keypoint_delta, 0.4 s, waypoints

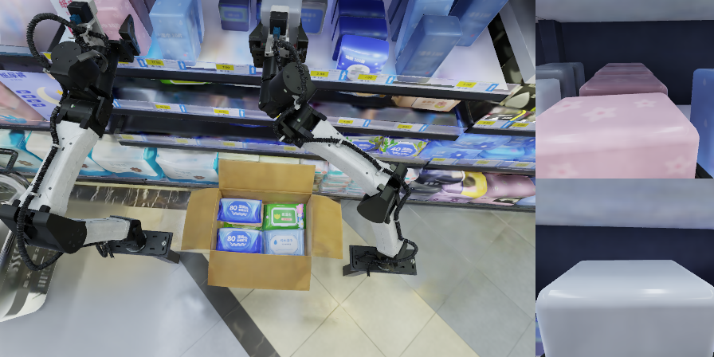R 35 430 544, 10 -26 96, 99 -2 -11, 72. L -350 469 598, 7 -16 98, 100 1 -7, 74. Camera 966, 1 92 39, 100 -2 0

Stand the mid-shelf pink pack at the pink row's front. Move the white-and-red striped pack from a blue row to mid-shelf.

R490519510502509499482511509 L498504491489495500511496498
